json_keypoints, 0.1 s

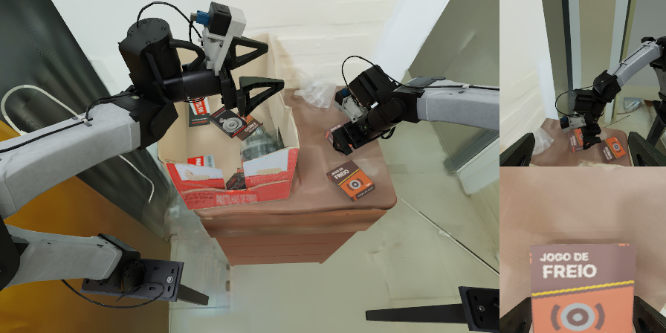R 392 -99 20, 27 16 -95, 57 -82 3, 91. L 318 125 323, 32 -95 -1, -95 -32 2, 92. Camera -56 113 649, 48 8 -87, 9 -100 -4
{"right": {"points": [359.3, -117.8, 134.3, 360.5, -53.0, 19.0, 423.9, -144.2, 22.0]}, "left": {"points": [279.6, 238.9, 323.5, 264.9, 107.3, 323.4, 370.9, 143.0, 321.6]}}

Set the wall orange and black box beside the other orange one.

{"right": {"points": [360.9, -116.9, 174.9, 364.5, -49.4, 61.0, 428.5, -141.6, 63.6]}, "left": {"points": [279.5, 238.9, 323.5, 264.8, 107.3, 323.3, 370.8, 143.0, 321.4]}}
